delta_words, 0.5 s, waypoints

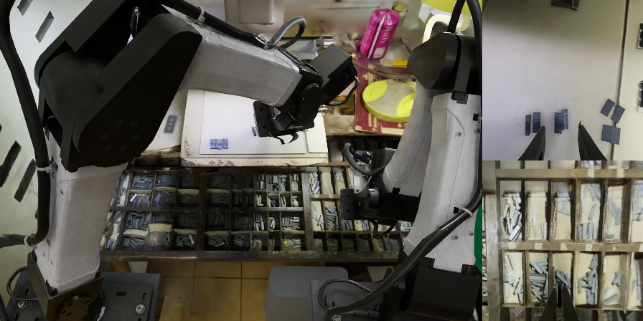R 248 730 358, -3 90 44, 100 3 1, 4. L 57 520 444, -10 81 57, 98 -2 20, 30. Camera 556, -1 83 55, 100 2 0

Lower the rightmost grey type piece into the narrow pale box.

R left 1 down 5 tipaway 1 close 4 L right 3 down 2 away 8 tipaway 2 close 1
